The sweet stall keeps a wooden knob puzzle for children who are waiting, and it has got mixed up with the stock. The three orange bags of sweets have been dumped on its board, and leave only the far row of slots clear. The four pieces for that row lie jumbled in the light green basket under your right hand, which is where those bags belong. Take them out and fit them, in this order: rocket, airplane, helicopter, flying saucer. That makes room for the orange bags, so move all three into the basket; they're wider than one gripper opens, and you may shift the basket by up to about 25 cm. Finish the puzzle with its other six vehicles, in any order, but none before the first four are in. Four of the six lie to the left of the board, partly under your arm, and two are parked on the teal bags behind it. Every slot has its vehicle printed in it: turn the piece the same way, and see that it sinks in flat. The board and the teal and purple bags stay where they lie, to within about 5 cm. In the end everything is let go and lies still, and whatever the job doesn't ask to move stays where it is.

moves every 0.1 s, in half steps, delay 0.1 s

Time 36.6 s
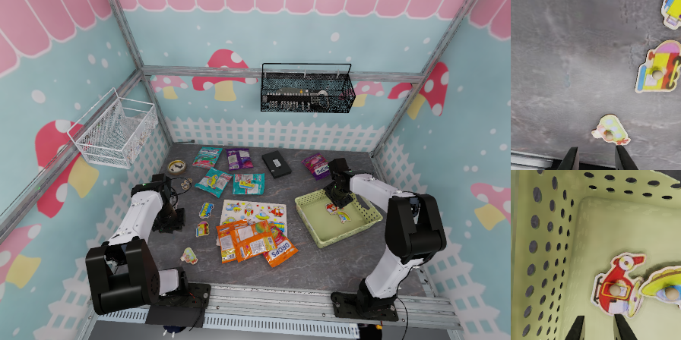C551 R586695373517594529553516417024 L428687331500600499598500521029

R511504487496502496500
R509502487
R508500492
R505500490
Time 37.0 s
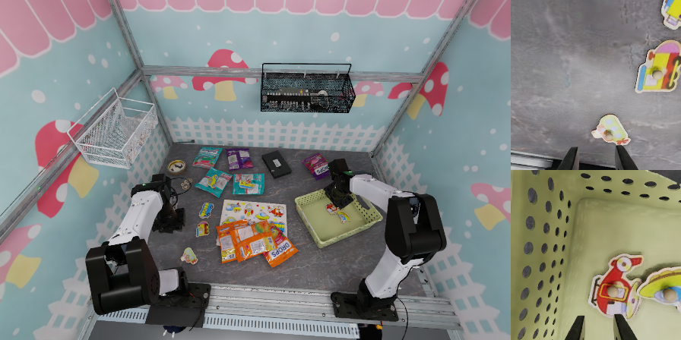C551 R586695372518594528553515416024 L428687331500600499598500521029

R504498492
R502496496
R500494500
R500494500
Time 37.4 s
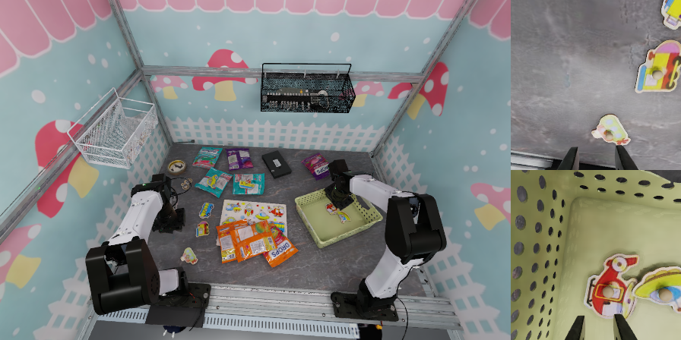C551 R587696371518595527553514416024 L428687331500600499598500521029

R500494502
R498494502
R498494502
R498494502
R498494502
R498496502
